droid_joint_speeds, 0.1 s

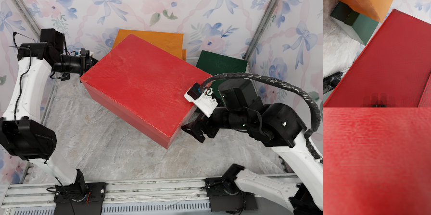R joints 40 53 78 -69 -10 -7, 157 -132 332, 42 60 -68, 80 -60 -4, 93. L joints 1 100 110 -76 66 -45, 361 156 352, 17 -91 -38, 39 -29 87, 3. Camera -130 -29 858, 53 -1 -85, -4 -100 -1

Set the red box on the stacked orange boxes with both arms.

[-0.83, 0.60, 0.24, 0.21, -0.89, -0.70, 0.00, 0.01, 0.33, 0.31, 0.45, 0.00, -0.33, 0.97]
